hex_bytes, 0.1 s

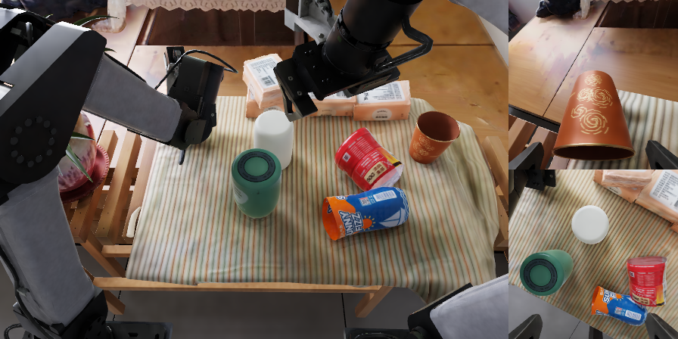R 83 330 354, -17 95 27, 88 2 47, 92. L -169 503 524, -37 52 77, 93 20 32, 91. Camera 562, -1 81 59, 100 2 0

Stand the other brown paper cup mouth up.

80080080080080080000A7F77FC8578028087FC00D
